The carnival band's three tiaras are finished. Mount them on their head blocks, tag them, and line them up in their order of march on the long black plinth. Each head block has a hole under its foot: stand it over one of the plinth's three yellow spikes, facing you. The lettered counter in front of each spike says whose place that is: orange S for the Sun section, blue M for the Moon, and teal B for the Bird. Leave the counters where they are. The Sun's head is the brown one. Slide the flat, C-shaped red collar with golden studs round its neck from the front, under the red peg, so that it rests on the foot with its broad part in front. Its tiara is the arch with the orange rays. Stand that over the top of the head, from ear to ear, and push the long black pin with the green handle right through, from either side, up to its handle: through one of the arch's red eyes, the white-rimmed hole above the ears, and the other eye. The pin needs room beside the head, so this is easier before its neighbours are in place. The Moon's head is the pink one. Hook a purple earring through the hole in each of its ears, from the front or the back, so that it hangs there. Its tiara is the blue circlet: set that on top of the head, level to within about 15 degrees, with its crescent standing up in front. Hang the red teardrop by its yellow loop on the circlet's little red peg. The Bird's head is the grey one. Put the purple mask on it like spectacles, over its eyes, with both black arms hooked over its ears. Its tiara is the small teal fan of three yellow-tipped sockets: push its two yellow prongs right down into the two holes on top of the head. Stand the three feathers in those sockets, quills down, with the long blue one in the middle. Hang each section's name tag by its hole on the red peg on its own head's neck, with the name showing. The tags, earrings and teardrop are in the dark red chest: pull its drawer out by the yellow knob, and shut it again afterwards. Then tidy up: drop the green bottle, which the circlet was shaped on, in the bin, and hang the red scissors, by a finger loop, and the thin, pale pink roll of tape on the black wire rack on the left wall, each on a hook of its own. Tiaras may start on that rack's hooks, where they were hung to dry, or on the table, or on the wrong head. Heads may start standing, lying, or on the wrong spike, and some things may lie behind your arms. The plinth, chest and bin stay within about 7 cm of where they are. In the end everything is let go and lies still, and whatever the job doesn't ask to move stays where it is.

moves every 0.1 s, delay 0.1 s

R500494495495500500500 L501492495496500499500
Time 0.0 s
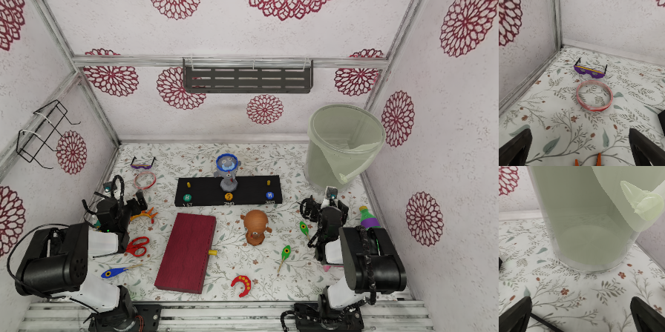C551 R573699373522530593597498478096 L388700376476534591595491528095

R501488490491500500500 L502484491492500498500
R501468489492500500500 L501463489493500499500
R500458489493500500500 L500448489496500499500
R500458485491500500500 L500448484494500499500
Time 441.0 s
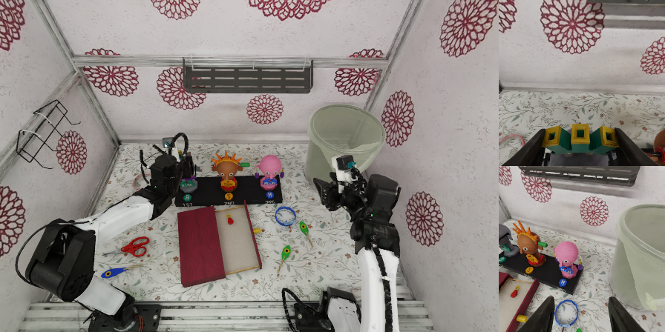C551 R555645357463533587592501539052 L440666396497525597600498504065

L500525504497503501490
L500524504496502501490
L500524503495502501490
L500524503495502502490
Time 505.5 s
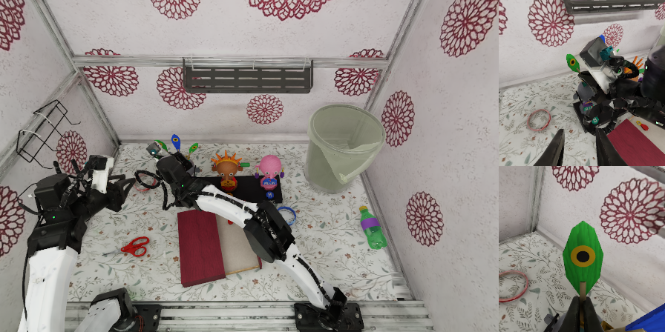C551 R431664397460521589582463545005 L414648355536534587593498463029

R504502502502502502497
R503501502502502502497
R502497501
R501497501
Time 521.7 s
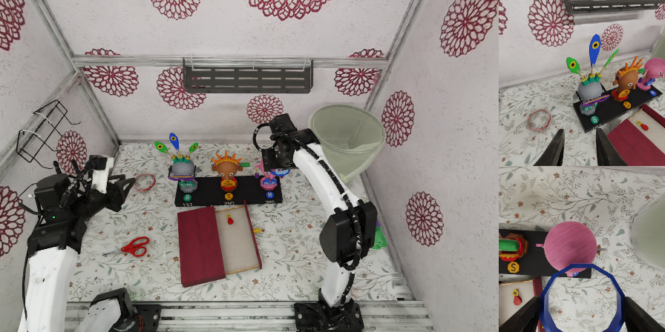C551 R528667389497590544600499508079 L414648355536534587593498463030

R491489527504505501490
R492490525504504502490
R494489521505504502490
R496488517505504502490
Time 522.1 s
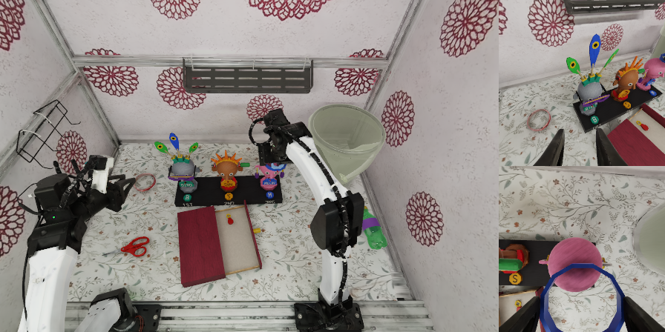C551 R525669396498590544600499506079 L414648355536534587593498463030

R497487514505503502490
R496487514505503502490
R496488513505502502490
R496488513505502502490
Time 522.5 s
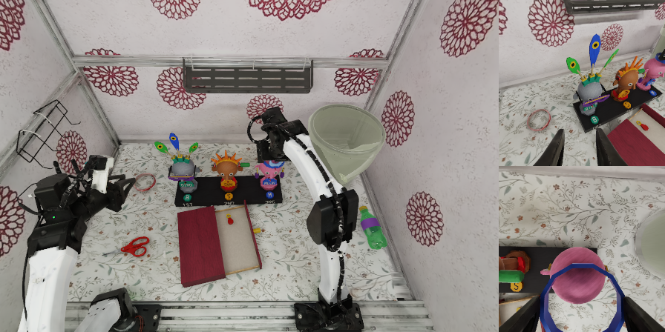C551 R524669399498590544600500505079 L414648355536534587593498463030

R497489513505502502490
R497488512505502502490
R498487509505502502490
R499486507505502501490
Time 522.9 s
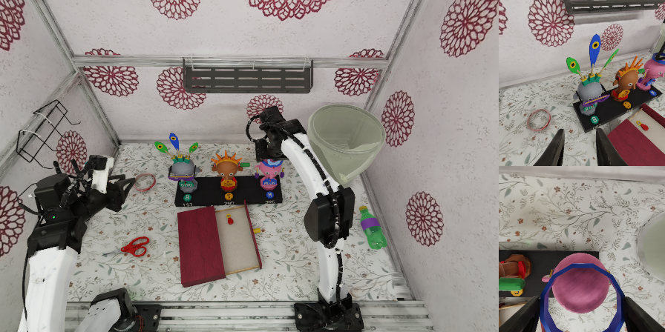C551 R523671401498590544600500505079 L414648355536534587593498463030

R500485506505502501490
R500485506505502502490
R500485506505502502490
R500487505504502502490
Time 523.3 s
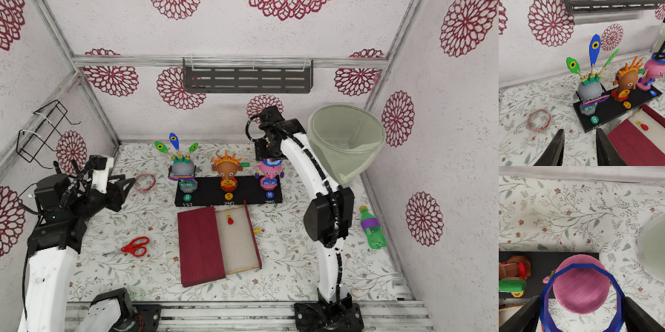C551 R523669401498589546600500504079 L414648355536534587593498463030

R501491504503502501490
R501495502
hold
hold
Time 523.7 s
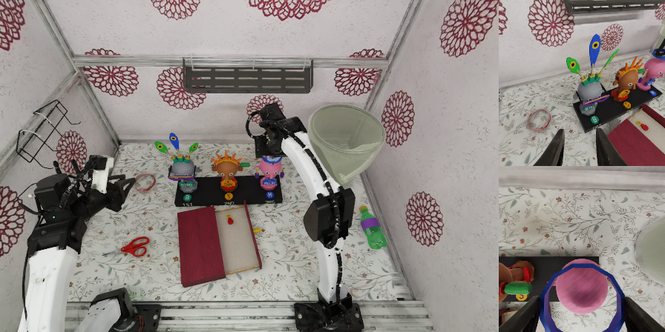C551 R523667402498588548600501502079 L414648355536534587593498463030

hold
R500507503
R500513505501500501490
R500513506
R499514504
R498506505503500502490
